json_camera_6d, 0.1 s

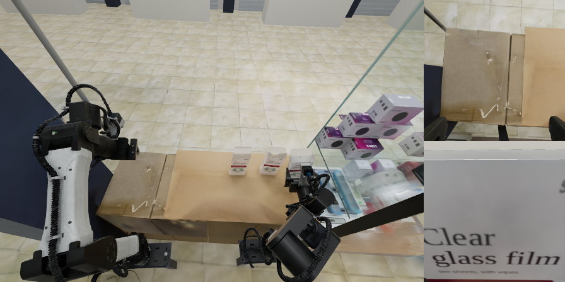R 371 126 740, 10 -70 71, 98 -7 -21, 81. L -310 37 601, 0 18 98, 100 0 0, 94. Camera 803, 1 -62 -78
{"right": {"position": [0.371, 0.126, 0.740], "rotation": [-0.196, -0.712, -0.674, 0.975, -0.070, -0.209], "gripper": 0.081}, "left": {"position": [-0.310, 0.037, 0.601], "rotation": [-0.005, -0.983, 0.183, 1.000, -0.004, 0.004], "gripper": 0.094}}

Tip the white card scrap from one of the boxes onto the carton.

{"right": {"position": [0.335, 0.136, 0.741], "rotation": [-0.247, -0.765, -0.595, 0.957, -0.094, -0.276], "gripper": 0.079}, "left": {"position": [-0.310, 0.037, 0.601], "rotation": [-0.005, -0.983, 0.182, 1.000, -0.004, 0.003], "gripper": 0.094}}
